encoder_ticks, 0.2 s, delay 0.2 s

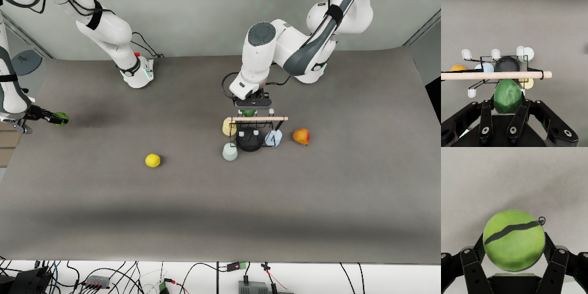R joints -20 17 -26 -126 3 125 -17, 319 -863 97, -27 16 -95, -49 -87 -1, 75. L joints -12 2 -35 -122 2 124 -48, 374 127 248, 0 1 -100, -1 -100 -1, 59. Camera 797 35 936, -34 -4 -94, 0 100 -4
1818,2241,1757,609,2077,3465,1851,75,1913,2075,1645,661,2071,3458,1507,59

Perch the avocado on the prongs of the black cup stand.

1923,1982,1827,392,2059,3476,1935,35,1911,2089,1645,662,2080,3469,1501,83
